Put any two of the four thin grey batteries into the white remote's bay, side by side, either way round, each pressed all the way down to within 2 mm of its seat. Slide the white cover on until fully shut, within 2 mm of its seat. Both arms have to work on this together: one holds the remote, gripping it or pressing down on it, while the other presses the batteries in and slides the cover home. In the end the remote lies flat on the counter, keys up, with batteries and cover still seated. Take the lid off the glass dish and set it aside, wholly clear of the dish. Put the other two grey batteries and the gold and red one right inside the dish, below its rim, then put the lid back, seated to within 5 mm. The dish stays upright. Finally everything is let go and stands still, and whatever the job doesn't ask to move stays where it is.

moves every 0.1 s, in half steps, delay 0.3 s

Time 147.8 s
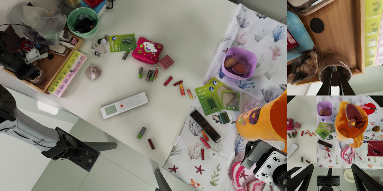C575 R573615246521589541588501452092 L385680320506600502572497431017

L501376515506500503500
L533394523513524507505
L565420528521548509500
L600448525522570506508
L619466515518578504505
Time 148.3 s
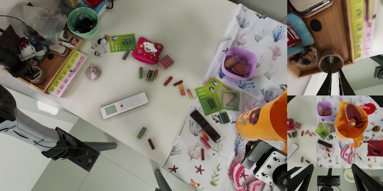C575 R573615246521589541588501452092 L386671319509600498572492431018

L623478513516580500508
L623478513516580500506
L624478515518582499500
L626476514518582499500
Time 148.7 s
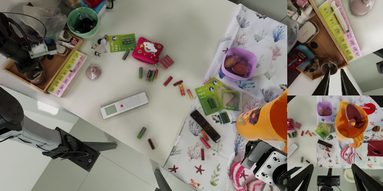C575 R573615246521589541588501452092 L403665322506600502541500409028

L625478512519582497500
L625478512519580497500
L619482511519580497500
L616484508518580495500
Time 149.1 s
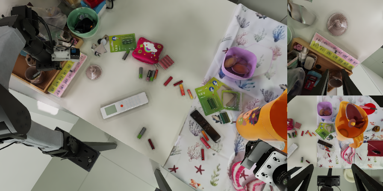C575 R573615246521589541588501452092 L423665324508600505499505400031

L586518504513558495500
L562550501510538497500
L535542493504520498500
L521520489499510498500
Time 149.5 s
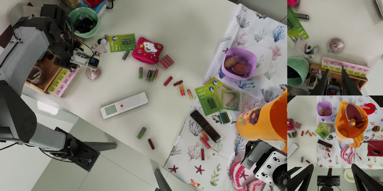C575 R573615246521589541588501452092 L440667327512599509460513409031

L513500495501506497500
L512496498
L512496498
L512496498
